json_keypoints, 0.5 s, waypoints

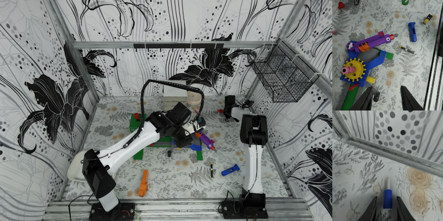R 556 -467 16, 31 -75 -59, -92 -38 0, 30. L 243 -47 240, 16 -54 -83, -96 -28 0, 40. Camera -125 60 884, 64 -1 -77, -1 -100 0
{"right": {"points": [519.3, -377.5, 86.4, 579.5, -457.7, 16.0, 533.4, -476.8, 15.9]}, "left": {"points": [224.4, 17.7, 339.4, 214.6, -55.2, 240.1, 271.8, -38.6, 240.1]}}

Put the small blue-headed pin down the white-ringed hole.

{"right": {"points": [519.1, -377.3, 98.0, 565.5, -463.2, 27.5, 547.0, -470.9, 27.4]}, "left": {"points": [224.4, 17.6, 339.5, 215.2, -55.0, 240.1, 271.2, -38.8, 240.1]}}
